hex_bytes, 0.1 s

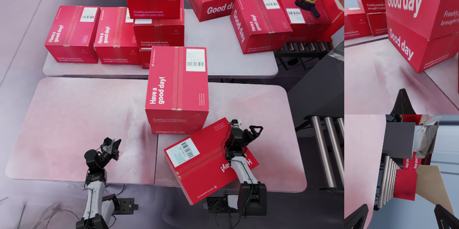R 459 1031 375, 87 19 46, 16 -98 11, 94. L -278 1056 332, 47 28 84, 88 -1 -48, 0. Camera 1248, 1 91 42, 100 -1 0

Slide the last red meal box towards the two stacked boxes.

80B8017E18017F87F2009800800800800800800FFF
